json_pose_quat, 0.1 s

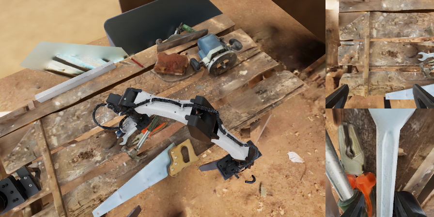R 354 -8 41, -4 -3 -100, 98 20 -4, 45. L 281 351 319, 50 -1 -86, -1 -100 0, 94. Camera 103 23 784, 33 -19 -92, -50 -87 0
{"right": {"position": [0.354, -0.008, 0.041], "rotation": [0.006, -0.631, -0.776, 0.023], "gripper": 0.045}, "left": {"position": [0.281, 0.351, 0.319], "rotation": [0.002, 0.965, -0.007, 0.261], "gripper": 0.094}}

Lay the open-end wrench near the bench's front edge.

{"right": {"position": [0.362, -0.004, 0.042], "rotation": [0.005, -0.631, -0.776, -0.008]}}
